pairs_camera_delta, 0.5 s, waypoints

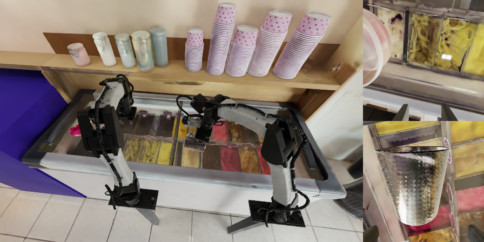R 105 68 790, -11 54 83, 28 -78 55, 94. L -281 7 791, -14 62 77, 99 5 13, 35. Camera 783, 0 -65 -76

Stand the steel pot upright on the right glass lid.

R: position x=+1 y=+5 z=-1 rotation rx=-0.9 ry=+0.3 rz=-0.9 | L: position x=-179 y=-3 z=+80 rotation rx=+0.9 ry=-6.0 rz=-16.2 grip=+1
